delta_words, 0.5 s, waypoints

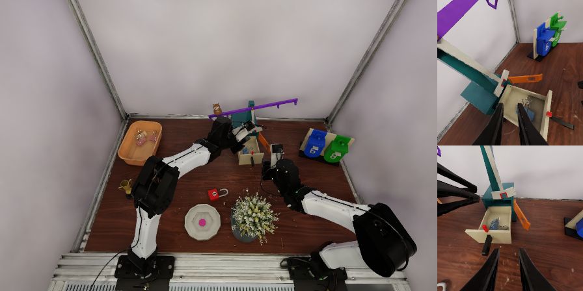R 218 753 518, -14 41 90, 99 4 14, 29. L 128 712 611, 71 42 57, 48 31 -82, 22. Camera 894, 2 79 62, 100 -2 0

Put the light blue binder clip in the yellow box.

R right 1 down 7 away 1 tipnear 1 cw 1 tipright 1 open 1 L right 20 down 30 near 5 tipnear 4 cw 13 tipleft 9 open 1
